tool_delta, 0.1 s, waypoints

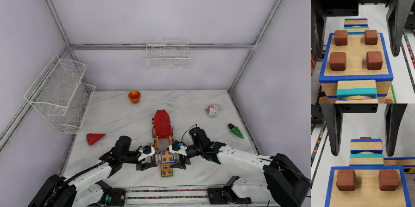R 80 763 287, -86 51 -8, -9 0 100, 87. L -3 763 277, 92 38 6, 6 -1 -100, 55. Camera 878, 0 76 65, 100 0 0

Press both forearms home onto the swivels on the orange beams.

R504501498500501499501 L497497499501500500501
